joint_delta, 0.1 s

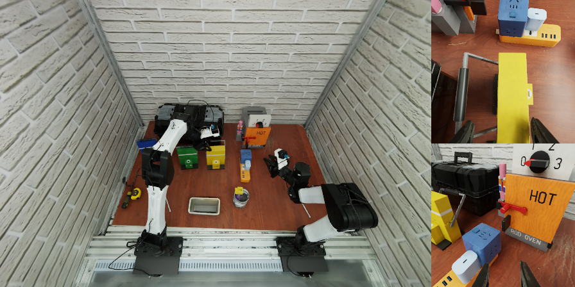R joints 3 89 20 60 -29 -6, 372 -205 145, 84 53 -15, 54 -84 1, 29. L joints -13 127 119 -69 36 69, 446 99 162, 5 -61 -79, -100 -7 -1, 55. Camera -117 68 885, 62 0 -78, 0 -100 1

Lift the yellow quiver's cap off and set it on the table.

R500500500500500500501 L499494496485527516501
